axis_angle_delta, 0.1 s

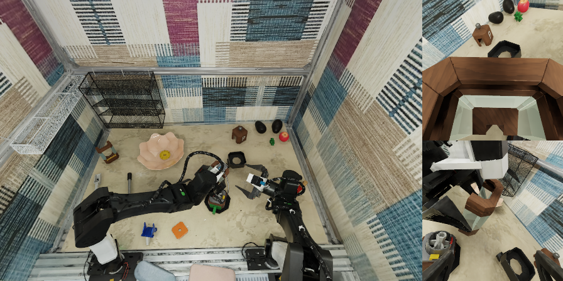R 266 -205 183, 55 83 -11, 77 -45 45, 92. L 294 -93 158, 76 -43 -49, -62 -71 -34, 76. Camera -132 -73 893, 64 -1 -77, -3 -100 -1

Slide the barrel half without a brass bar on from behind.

right position: -0.9 -2.2 -3.4; rotation: -0.12 0.94 -0.32 9.6; gripper: 9.2
left position: 1.4 -1.6 -1.7; rotation: -0.58 0.25 0.78 22.5; gripper: 6.5
